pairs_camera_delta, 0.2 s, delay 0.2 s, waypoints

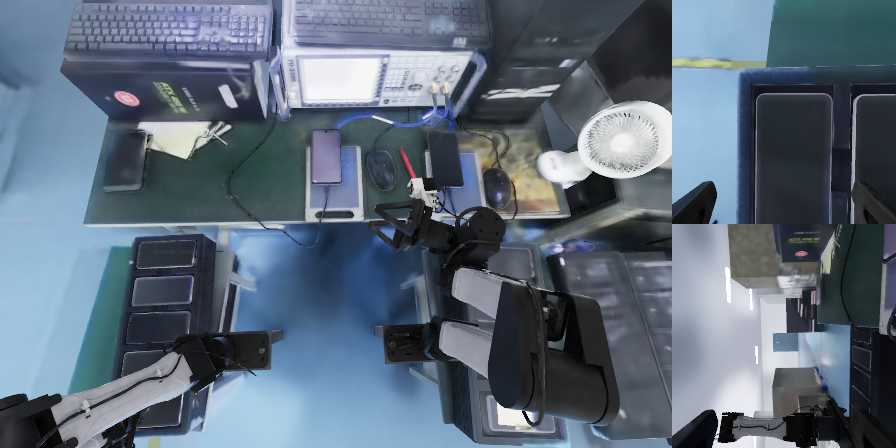R 84 -12 595, -95 -31 7, -3 32 95, 91. L -489 450 700, -41 42 81, -6 -90 43, 91. Camera 997, 2 -30 -95

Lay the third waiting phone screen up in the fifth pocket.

R: position x=+0 y=+0 z=+0 rotation rx=-0.1 ry=+0.1 rz=+0.1 grip=+1 | L: position x=-2 y=+1 z=-2 rotation rx=+0.0 ry=+0.0 rz=+0.9 grip=+1
